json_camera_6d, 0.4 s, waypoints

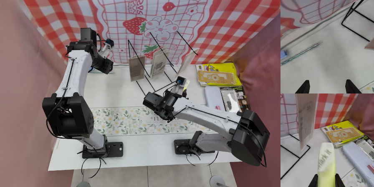R 202 -15 687, 56 -50 66, 83 39 -40, 23. L -172 -137 734, 16 5 99, 87 47 -16, 52. Camera 799, 1 -39 -92
{"right": {"position": [0.202, -0.015, 0.687], "rotation": [0.053, -0.769, -0.637, 0.826, 0.392, -0.404], "gripper": 0.023}, "left": {"position": [-0.172, -0.137, 0.734], "rotation": [0.468, -0.883, -0.030, 0.869, 0.467, -0.162], "gripper": 0.052}}

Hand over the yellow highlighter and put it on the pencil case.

{"right": {"position": [0.262, -0.010, 0.707], "rotation": [0.176, -0.733, -0.657, 0.692, 0.567, -0.447], "gripper": 0.017}, "left": {"position": [-0.203, -0.149, 0.764], "rotation": [0.666, -0.746, -0.008, 0.746, 0.666, -0.017], "gripper": 0.053}}
